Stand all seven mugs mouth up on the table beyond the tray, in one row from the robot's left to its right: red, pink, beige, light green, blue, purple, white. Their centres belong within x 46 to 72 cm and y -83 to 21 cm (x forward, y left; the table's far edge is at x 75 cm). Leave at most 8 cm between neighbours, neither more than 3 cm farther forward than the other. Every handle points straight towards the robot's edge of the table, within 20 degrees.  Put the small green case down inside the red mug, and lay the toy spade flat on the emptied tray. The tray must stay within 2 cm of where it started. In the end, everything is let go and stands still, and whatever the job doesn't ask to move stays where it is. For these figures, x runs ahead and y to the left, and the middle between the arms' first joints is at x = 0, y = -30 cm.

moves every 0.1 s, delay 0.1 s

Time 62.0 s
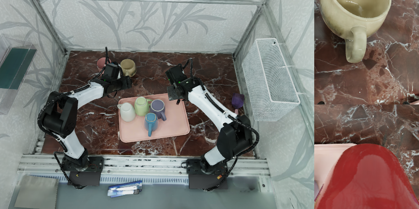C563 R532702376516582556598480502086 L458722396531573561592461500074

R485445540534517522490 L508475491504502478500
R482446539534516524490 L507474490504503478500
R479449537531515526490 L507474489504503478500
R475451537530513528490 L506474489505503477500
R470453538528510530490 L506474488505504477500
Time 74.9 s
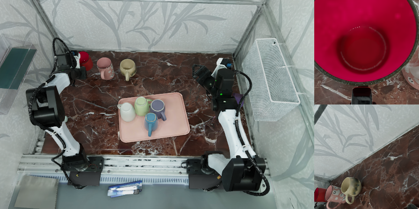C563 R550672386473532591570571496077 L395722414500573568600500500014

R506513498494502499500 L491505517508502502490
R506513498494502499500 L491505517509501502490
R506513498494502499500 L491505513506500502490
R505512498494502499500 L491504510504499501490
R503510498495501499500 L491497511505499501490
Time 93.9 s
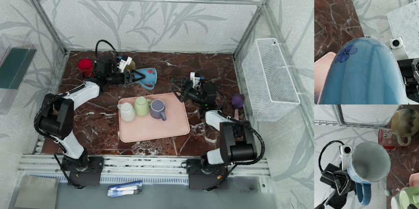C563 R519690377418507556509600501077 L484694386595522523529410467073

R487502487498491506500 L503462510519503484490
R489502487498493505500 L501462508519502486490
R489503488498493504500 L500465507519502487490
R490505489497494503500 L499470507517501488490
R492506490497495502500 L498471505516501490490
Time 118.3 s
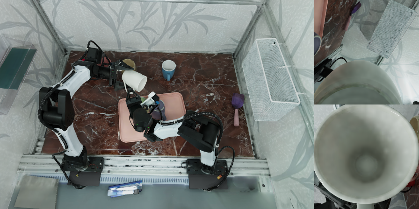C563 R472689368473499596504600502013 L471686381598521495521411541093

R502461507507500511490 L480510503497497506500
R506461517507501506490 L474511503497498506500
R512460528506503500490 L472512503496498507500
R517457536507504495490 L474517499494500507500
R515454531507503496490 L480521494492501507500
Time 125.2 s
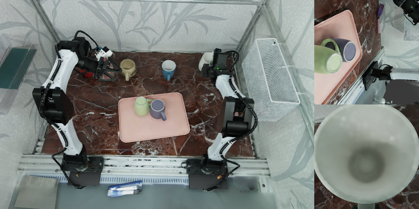C563 R572711414501570572599511488013 L456680379587549497548413488094

R517511516506490494490 L500502499
R513509518508490494490
R508507520509491495490
R504507521510493496490
R500505520512495498490
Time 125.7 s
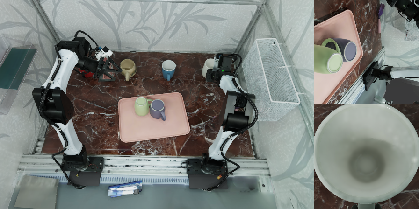C563 R579722414501575566600504494013 L455680379587549497549413488094

R498503520512496499490
R498500520513496499490
R498497521513497500490
R498495521513497500490
R498492521513497500490
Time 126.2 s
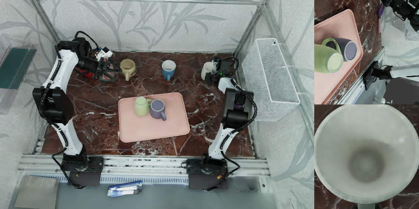C563 R579728414500575567600503496013 L455680379587549497549413488094

R498493518511498500490
R498494515510498500490
R497494513509498501490
R497496512508498501490
R497497511507498501490
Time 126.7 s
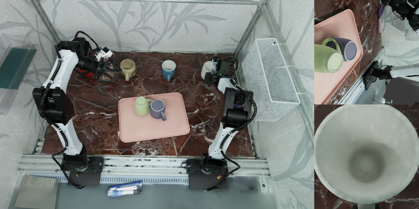C563 R579728415500574568600503496013 L455681379587549497549413488094

R497499510507498501490
R497498510507498501490
R497498510507498501490
R497498510507498501490
R497498510507498501490
R497498510507498501490
R497498510507498501490
R497498510507498501490
R497498509506498501490
R497498508505498501490
R498497506504499501490
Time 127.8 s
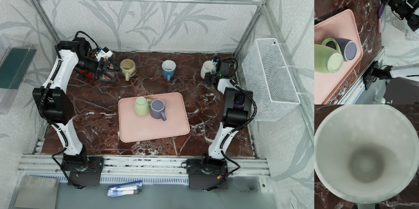C563 R579728416499571570600504497013 L455680379587549497549413488094

R499497505503499500490
R499497505
R500497505
R500497505
R500497505
R500497505
R500497505
R500497504
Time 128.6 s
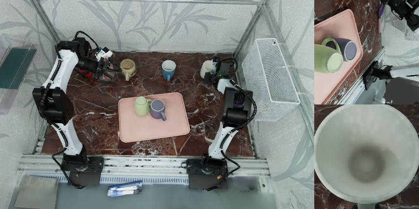C563 R578728417499571571600504498013 L455680379587549497549413488094

R500497503
R500497502
R500497502
R500497502
R500497502
R500497502
R500497502
R500497502 L504502499502503501500
R500497502 L508505497504506502500
R500497502 L514510495509511505500
R500497502 L517514494512514507500
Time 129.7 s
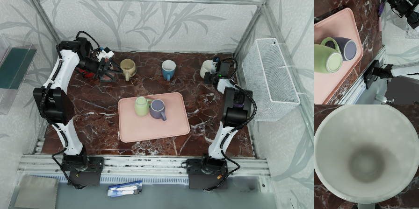C563 R578729417498570571600504498013 L458681378586551494549414483094

R500497502 L518517494515517509500
R500497502 L518519496516519509500
R500497502 L517520498517520509500
R500497502 L516522500518520510500
R500497501 L515525500516520510500
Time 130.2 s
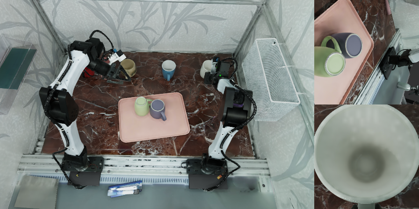C563 R578728417498570571600504498013 L467685373578560485549425455094

R500498501 L515526500516520510500
R500498501 L516526502516520510500
R500498501 L516526502516520510500
R500498501 L516525503517521510500
L516526503517521510500
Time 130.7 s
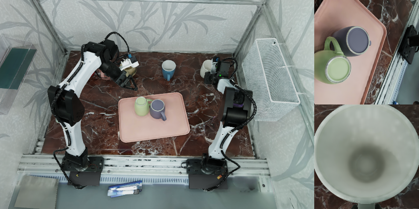C563 R578728418498570572600504498013 L474691369566572479541441430094

R500498501 L516526503517521510500
R500498501 L517526504517521510500
L517526505517521510500
L517525506517521509500
R501498500 L515525506517521509500
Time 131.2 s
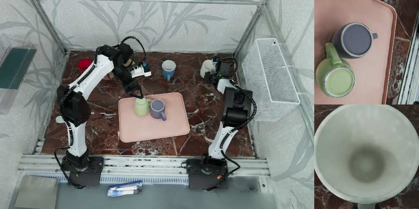C563 R578728418498570572600504498013 L482697366552582478524461411094

L515525506517520510500
L514524507517520510500
L515524507517521510500
L514523508517521510500
L514523508517521510500
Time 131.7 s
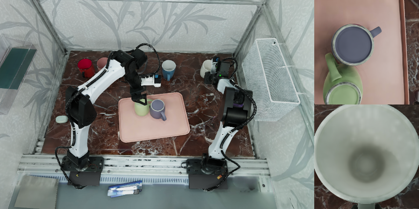C563 R578728418498570572600504498013 L489703363538591483501481402094

L513523509516520509500
L512523510515518509500
L509521511511514507500
L506521511507509505500
L504521511504505504500
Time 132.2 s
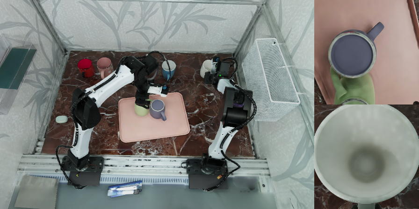C563 R578728418498570572600504498013 L493707362528596490481495402094

L503521510503502503500
L503523507501501503500
L503525505500501503500
L504523505
L503520505
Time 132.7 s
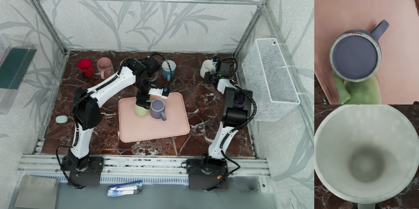C563 R578728418498570572600504498013 L494710363527596492479498402094

L503517505
L502515505
L501515504500501503500
L501516504499501503500
L501516503499501503500
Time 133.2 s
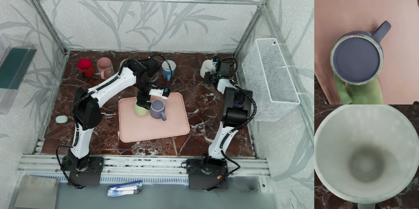C563 R578728418498570572600504498013 L494710363527596493479499402094

L500515503499500503500
L500515503499500503500
L500515503499500503500
L500515504499500503500
L500514504
L500514504499500503500
L500514503
L500514503
L500514503
L501514503
L500514503
L501513503
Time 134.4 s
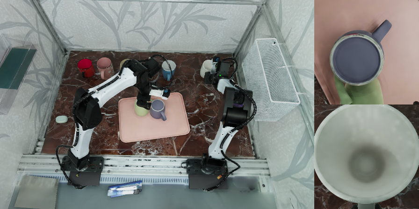C563 R578728418498570572600504498013 L494711363526596493478499402094

L501511503
L501511503
L501510503
L501510503
L500510503
L500510503
L500510503
L500510503
L502507503499500500500
L506501504500500498500
L507495504501500497500
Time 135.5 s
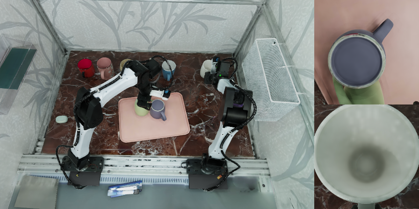C563 R578728418498570572600504498013 L495713364525596492479498402094

L507493504501500497500
L506493503501500497500
L506494503
L505496502
L505496502
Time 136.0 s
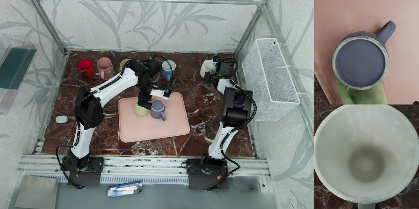C563 R578728418498570572600504499013 L495712364527596494478499402094

L505496502
L504496502
L505496502
L504496501
L504496501
L505496501
L504496502
L504496502
L505496501
L504496501
L504496501
L504496501
L504496501
L504496501
L504497501
L504497501
L503499500
L502499500
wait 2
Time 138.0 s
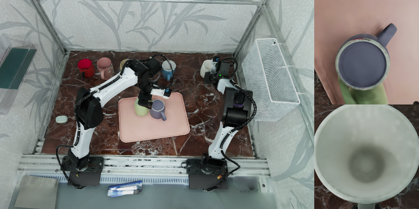C563 R578728418498570572600504499013 L496711365528596494478500402094

hold
hold
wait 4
R499503501 L502502500500498503500
R499505501 L504503501500496506500
R500505501 L506513500501492510500
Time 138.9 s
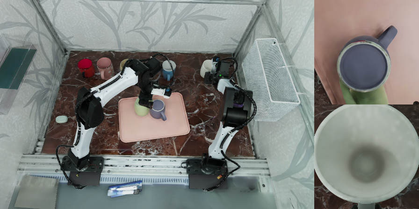C563 R578728418498570572600504499013 L498711365528596494479500402094

R500505501 L505522500501489515500
R500505501 L502533499501490514500
R500505501 L500538501501492511500
R500505501 L496539502501494507500
R500505500 L497540504502495504500
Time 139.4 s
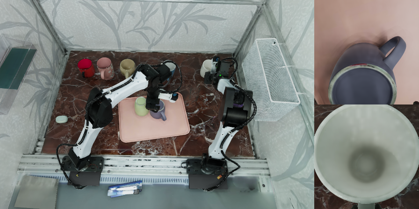C563 R578728418498569572600504499013 L502722363517598495485497401094

R500506500 L499537505503497503500
R500506499 L501534505503497502500
R500507499 L502527505503498501500
R499507498 L501523504503498501500
R499507498499500500534 L500517504502498502460
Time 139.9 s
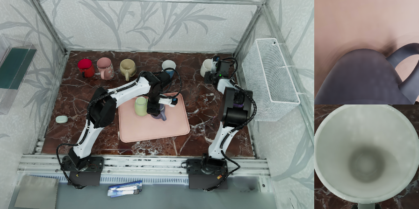C563 R578727418499569573600504499013 L503733364517598495487498401094

R499507498499501501534 L498512503502498502460
R499509497497501501526 L496509502502499503460
R499516490493501501500 L496509502502499503460
R499519487491501501500 L496509502502499503460
R499520487491501501500 L496509502502499503490
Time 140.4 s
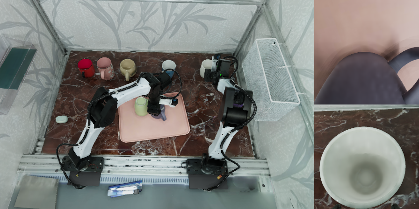C563 R579724421499563578600503499046 L503734364517598495487497401085

R499516481490501501500 L497499502502499502490
R499511476490501501500 L498489503502499502490
R499504467490501502500 L499476502502499500490
R500502459489501502500 L500463501502500498490
R492505457486501508530 L502451495498503492490
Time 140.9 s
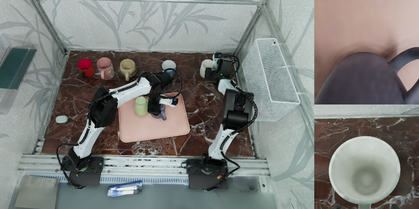C563 R578716419499560580600503500046 L503731364517599495487497401085

R486510458483501514530 L503444489495506486490
R486521465482501513516 L502451489495506487490
R482526466480502517500 L502448490495507482490
R478526467479502520500 L503443495495507477490
R474521467479502524500 L503438503496507471490
